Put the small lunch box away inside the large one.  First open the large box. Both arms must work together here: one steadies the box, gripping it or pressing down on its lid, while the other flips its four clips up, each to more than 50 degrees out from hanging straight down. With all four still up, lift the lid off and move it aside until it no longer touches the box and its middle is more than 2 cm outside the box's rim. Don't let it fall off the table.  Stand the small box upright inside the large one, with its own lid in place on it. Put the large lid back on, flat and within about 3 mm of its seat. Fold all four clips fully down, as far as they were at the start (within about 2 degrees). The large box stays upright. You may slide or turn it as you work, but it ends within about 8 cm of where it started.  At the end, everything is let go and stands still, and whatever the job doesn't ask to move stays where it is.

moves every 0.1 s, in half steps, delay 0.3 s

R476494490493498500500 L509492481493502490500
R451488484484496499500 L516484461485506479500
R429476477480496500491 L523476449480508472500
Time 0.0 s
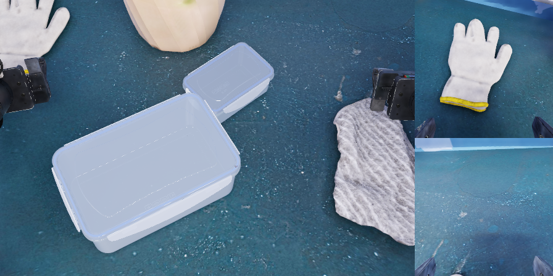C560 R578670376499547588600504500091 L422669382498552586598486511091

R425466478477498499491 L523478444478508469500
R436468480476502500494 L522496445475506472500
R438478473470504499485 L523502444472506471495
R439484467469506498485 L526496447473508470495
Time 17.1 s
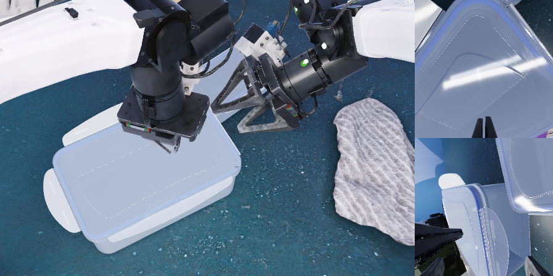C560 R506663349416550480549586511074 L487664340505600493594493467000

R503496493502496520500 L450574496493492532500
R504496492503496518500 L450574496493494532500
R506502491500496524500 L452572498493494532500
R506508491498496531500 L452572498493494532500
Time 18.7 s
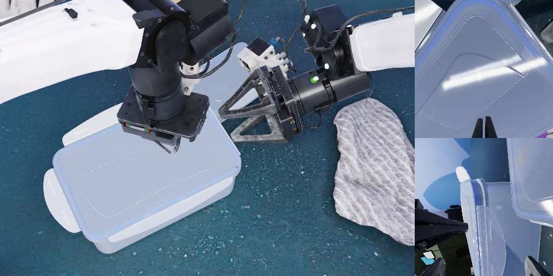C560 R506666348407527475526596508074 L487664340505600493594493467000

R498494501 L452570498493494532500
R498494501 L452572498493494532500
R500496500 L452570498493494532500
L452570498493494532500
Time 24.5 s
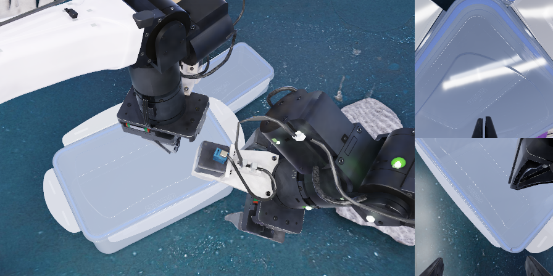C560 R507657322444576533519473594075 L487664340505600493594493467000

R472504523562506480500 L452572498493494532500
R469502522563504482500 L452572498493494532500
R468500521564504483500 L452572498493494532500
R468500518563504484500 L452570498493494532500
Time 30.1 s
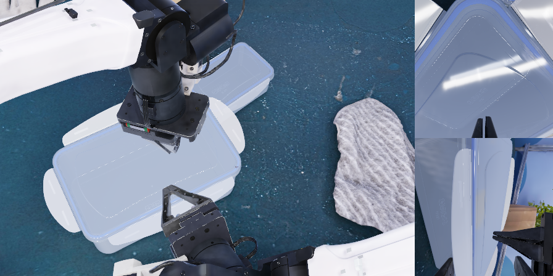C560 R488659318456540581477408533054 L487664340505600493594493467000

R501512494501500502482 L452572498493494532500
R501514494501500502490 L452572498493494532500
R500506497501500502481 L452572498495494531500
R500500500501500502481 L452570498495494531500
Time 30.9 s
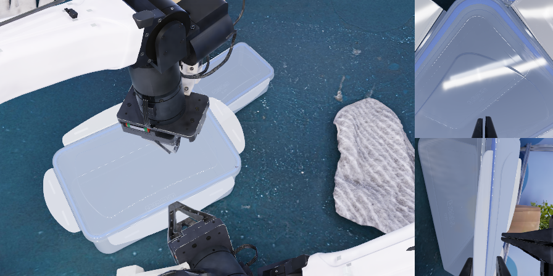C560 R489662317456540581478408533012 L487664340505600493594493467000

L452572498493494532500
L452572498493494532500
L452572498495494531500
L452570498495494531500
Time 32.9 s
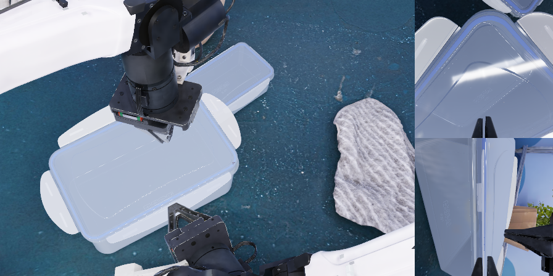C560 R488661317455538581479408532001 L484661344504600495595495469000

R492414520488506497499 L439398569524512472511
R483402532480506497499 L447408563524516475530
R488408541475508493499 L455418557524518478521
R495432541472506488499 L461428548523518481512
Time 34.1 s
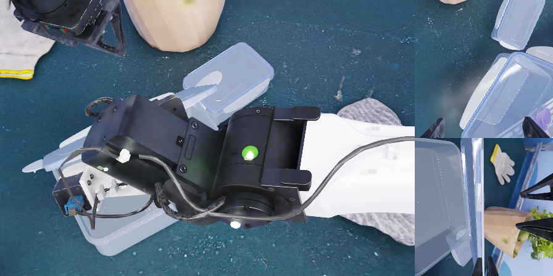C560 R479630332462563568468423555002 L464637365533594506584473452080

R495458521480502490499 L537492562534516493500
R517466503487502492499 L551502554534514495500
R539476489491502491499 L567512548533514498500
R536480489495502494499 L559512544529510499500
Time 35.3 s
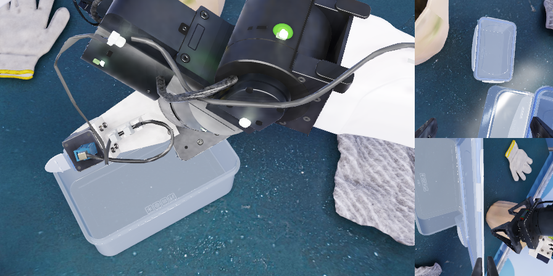C560 R488617331469579553456438565002 L485645372542590515566481428087

R567490466503510508499 L556512541525494504500
R570490467503510508499 L558510539525494504500
R573492467505510506499 L558504542525494504500
R569496470504510505499 L554496545526494501500
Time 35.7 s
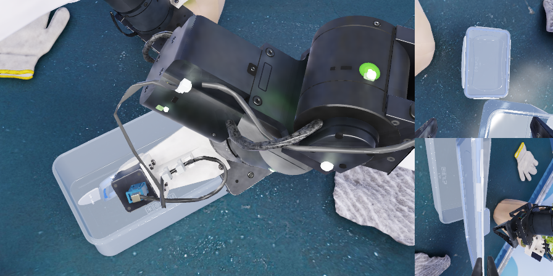C560 R498617322467579552454439564002 L494650372540590517563486424087

R566494475504510505499 L551488547526494498500
R559496482504512505499 L543480546526492498500
R554500486504512505499 L536476546525492497500
R545500490504514505499 L533474545522492496500
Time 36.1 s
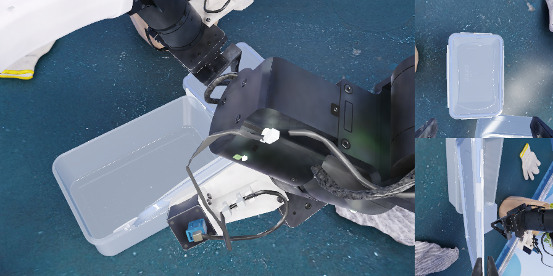C560 R508616314464578551453438563002 L503657372536592517561490422087

R538498495505514504499 L529476543522492496500
R526498501505514504499 L523474542521490495500
R522498504505514504499 L523474538519492496500
R519498506504514505499 L525474538519492496500
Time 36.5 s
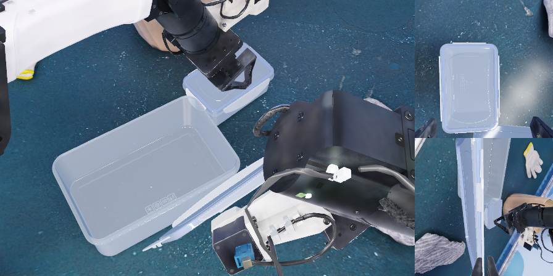C560 R516616310463578550452438562002 L507658372536592519560493421087

R521496505504512505499 L528476539519492496500
R521496505505512506499 L527478537520492498500
R520498503505512506499 L526478536520492498500
R518498504506512505499 L525476538521492495500
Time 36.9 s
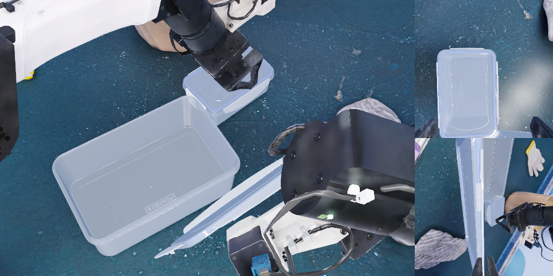C560 R519616308464579550452438563002 L509659372535592520560494420087

R513498508505512504499 L521472539520492493500
R508496511505512504499 L516470540520492493500
R505496514504512505499 L514470539518490494500
R502496513505512506499 L514470539518490494500
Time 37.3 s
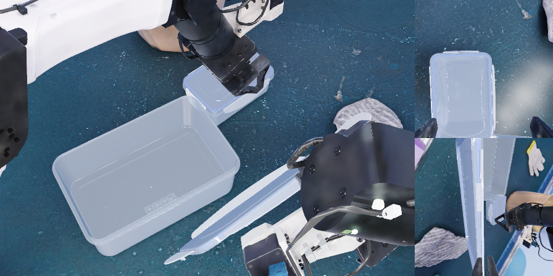C560 R522616306464578550452438562002 L511661372534592520559495420087

R501494514505512506499 L514470539518490494500
R502494513505512506499 L513470538518492494500
R501496512505510506499 L513472532515494494500
R499496508504508505499 L508482521512496496500
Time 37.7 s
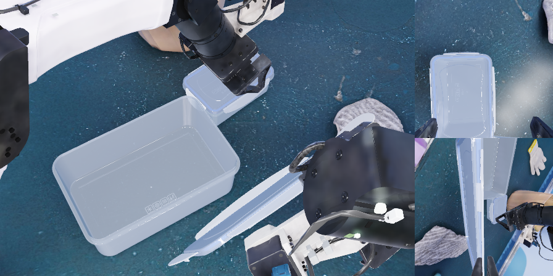C560 R522616306464579551452438562002 L512660373534592521560496420087

R497498507502504503499 L504490512506496498500
R495496504 L501498504
R496498501
hold
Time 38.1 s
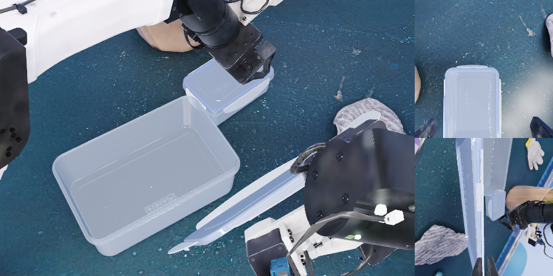C560 R523616308465577553456436563002 L513657377536589528562500422087

hold
hold
hold
hold
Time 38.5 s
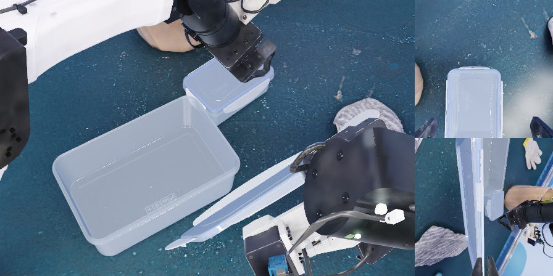C560 R523615308465576554457436563002 L513657377535589529563501422087

hold
L517516517500502500492
L534530537500502500492
L535534539498502501495
L535544541497502502510
L536542543497502502510
L531530539498500501506
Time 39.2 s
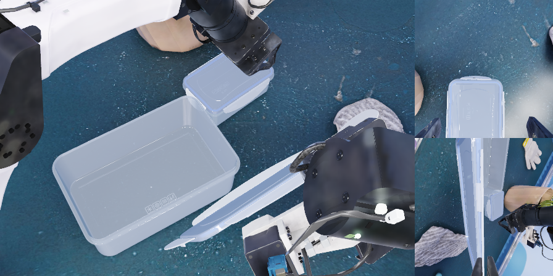C560 R522615308465576554457436563002 L517658381536588530563501422080

L528536539
L522538534496500505500
L523536535
L510534520495502506500
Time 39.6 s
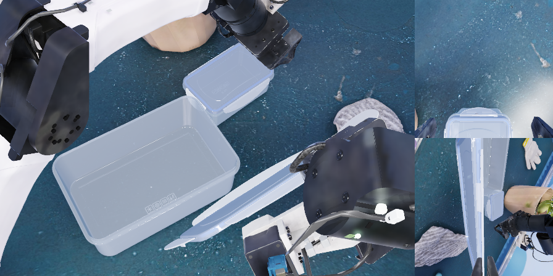C560 R522615308465576554457436563002 L524664389537588531563501422089

L494538502495502506500
L485538493495502506500
L483538493496500505500
L486526495
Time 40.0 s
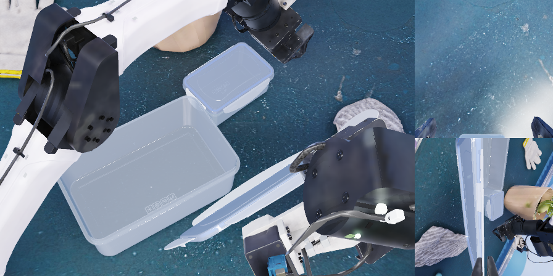C560 R522615308465576554457436563002 L530668395537588531563501422089

L490514500
L492504503
L494496505
L494492505505502496500
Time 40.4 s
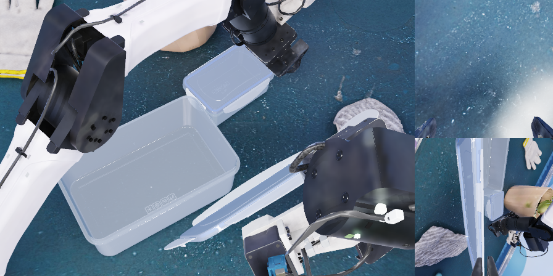C560 R522615308465576554457436563002 L528676393534590527563500422089

L492490503
L495482504
L495476504505502496500
L495474504
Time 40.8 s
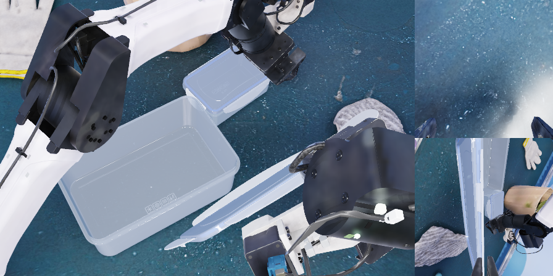C560 R522615308465576554457436563002 L528681393533590527563500422089

L492476503
L491474501
L494474502
L498472504
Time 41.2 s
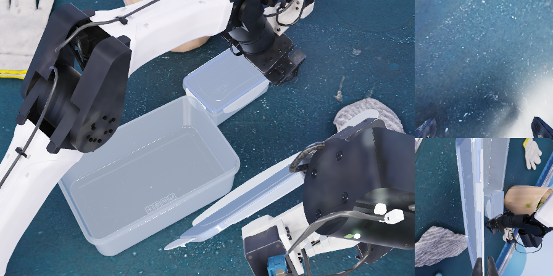C560 R522615308465576554457436563002 L528681393534590527563500422089

L501480504
L500492503
L497504502
L496506501
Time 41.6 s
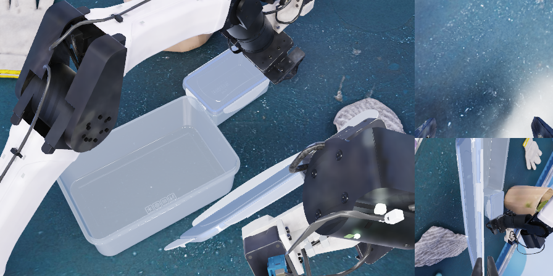C560 R522615308465576554457436563002 L528678393535589529562501421089

L497506500
L497506500
L497506500
L497506500
L499506498
L499506498
L500506497
L500506497
L500506497
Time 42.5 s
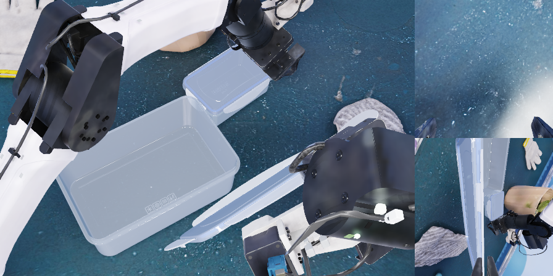C560 R522615308465577554457436563002 L527677393535589529562501422089

L500506497
L500506497
L499506498
L500506497
L500504497
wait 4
L491500491
L481502484
L481494484
L487472492504500495500
L490472497505500494500
L489470498505498494500
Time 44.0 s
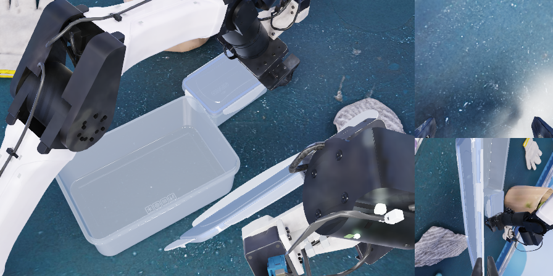C560 R522615308465577554457436563002 L525681391533590527562501421090

L489470498506498495500
L487470499505498496485
L487470499505500496485
L488470501505500496487
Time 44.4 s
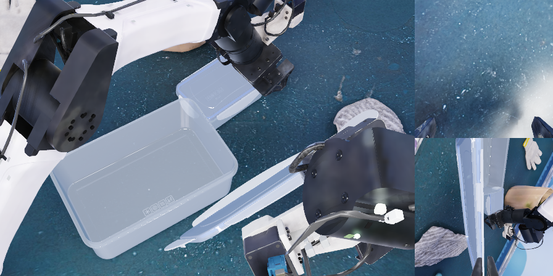C560 R522615308465577554457436563002 L523681388534590527562500421090

L491470504506498495487
L495470506506500495487
L499470508506500495490
L500470510505500496490
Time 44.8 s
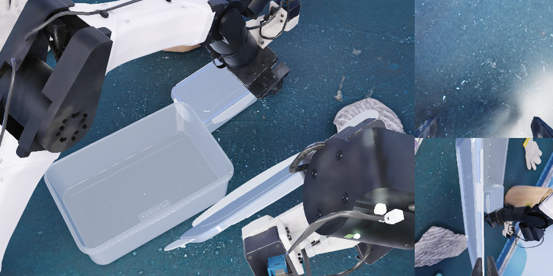C560 R522615308465577554457436563002 L521681387533590526562500421089

L500470510505500496490
L500470510505500496490
L501470509505500496490
L502474506
L504480505
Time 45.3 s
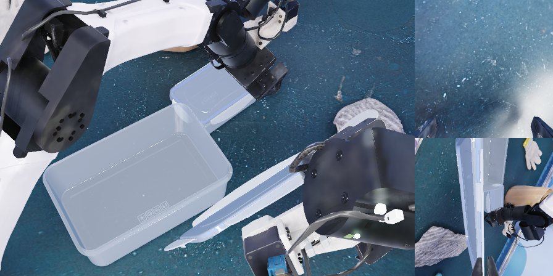C560 R522615308465577554457436563002 L521681387534590527562500422089

L504490502
L504498502
hold
hold
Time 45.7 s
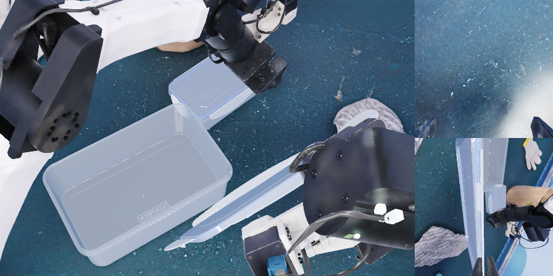C560 R522615308465577554457436563002 L520678387535589528562501422089

hold
hold
L500506500
L500504500
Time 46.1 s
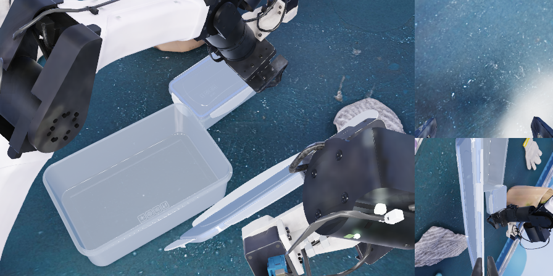C560 R522615308465577554457436563002 L521677388535589529562501422089

L500504500
L500504500
L499506498
L499506498
L499506498
L499506498
L499506498
L499506498
L510502503
L520500508
L529480506
L528472497
L514452482494498505490
L507432473493498507490
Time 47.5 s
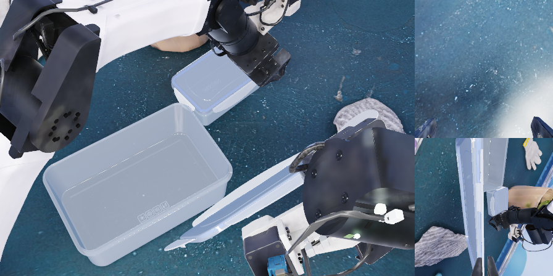C560 R522615308465577554457436563002 L522674390537588530562501422089

L490420463493498507490
L477410458493498507490
L454430440491500509490
L445428431496502505490
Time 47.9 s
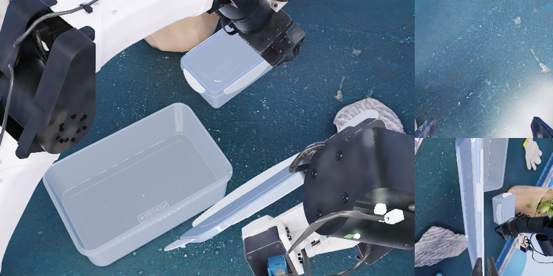C560 R522615308465577554457436563002 L526662390539587531561501421089

L445432431501504502490
L448450429502506499490
L451474429502508499490
L457492430502510499490
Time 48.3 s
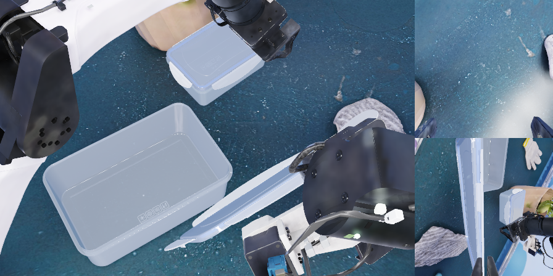C560 R522615308465577554457436563002 L520653383535589528561500421089

L461494429503510498490
L466490429504512495490
L468486429505512494490
L470488428505512494490
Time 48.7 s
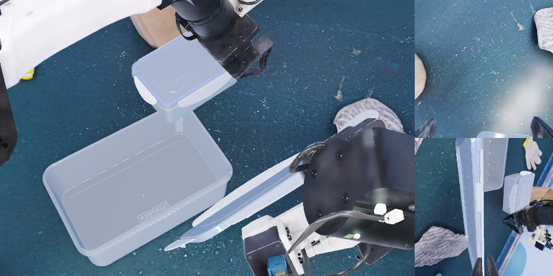C560 R522615308465577554457436563002 L510649371534591525559500419089

L469492426505512494490
L469498426504510495490
L469510426504510495490
L470520428504510495490
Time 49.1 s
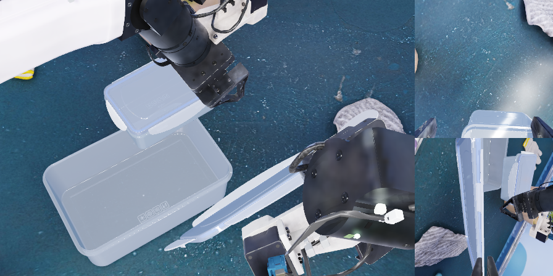C560 R522615308465577554457436563002 L503649360536590524555501417089

L471528432502508496490
L481546450502506496490
L491558467504504495490
L498560480504502495490
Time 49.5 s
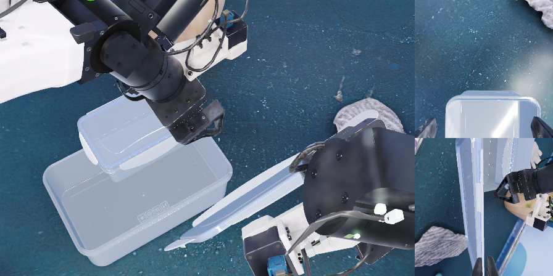C560 R522615308465577554457436563002 L496651348537590523552501414089

L505554489504502495490
L510538497505500494490
L512532499505500494490
L509534499504500495490
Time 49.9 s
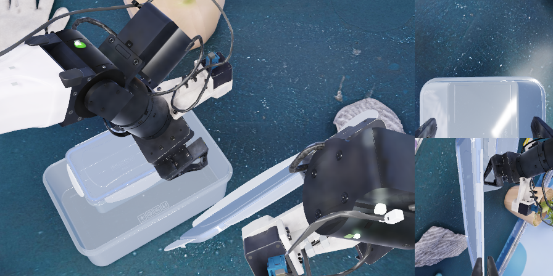C560 R522615308465577554457436563002 L492661341536591521550500413089

L505528496
L503528498
L503528498
L502534496
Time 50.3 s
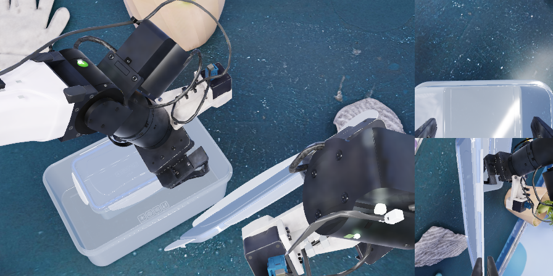C560 R522615308465577554457436563002 L493665342539589523549501413089

L500538493
L500540493
L500536493
L500528493
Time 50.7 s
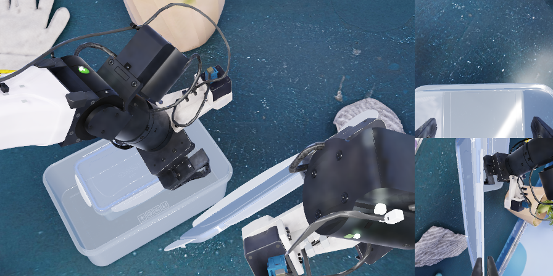C560 R522615308465577554457436563002 L493667342540588524550501413089

L500522493
L500520493
L499520491
L499520491
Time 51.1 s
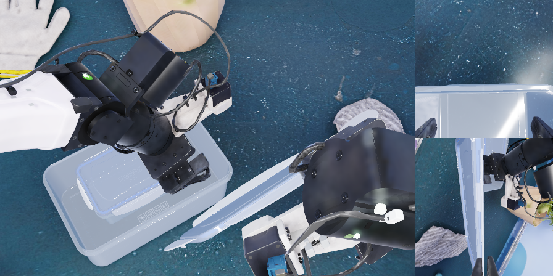C560 R522615308465577554457436563002 L493669342540588524550501413089

L497518492
L498510497
L499504498
hold
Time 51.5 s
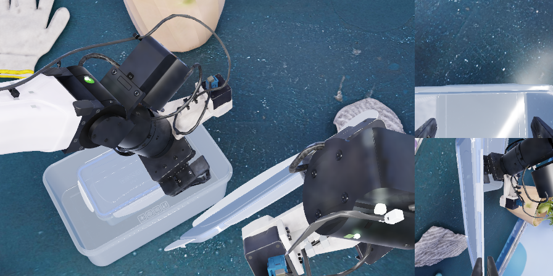C560 R522615308465577554457436563002 L493670341540589524549501413089

hold
hold
hold
L497510502
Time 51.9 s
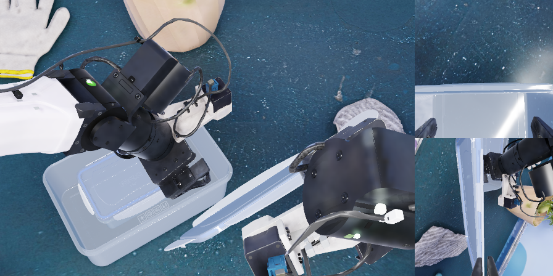C560 R522615308465577554457436563002 L493671341540589523550501413089

L496522505
L496520505
L497522507
L500516507
L500516507
